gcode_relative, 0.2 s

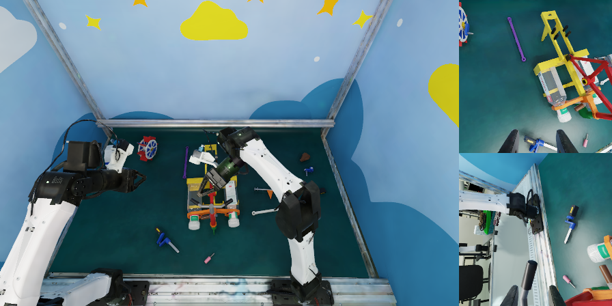R 241 21 249, -48 73 -50, 62 -12 -77, 27. L 280 222 279, 55 -38 -74, -29 -92 26, 33. Camera -99 -61 871, 63 -1 -78, -1 -100 0

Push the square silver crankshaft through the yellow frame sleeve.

T1 G91 G1 X7.9 Y-6.0 Z18.0 A3.9 B-3.3 C-1.5 S27.1
T2 G91 G1 X0.0 Y0.0 Z0.0 A0.0 B0.0 C0.0 S33.7
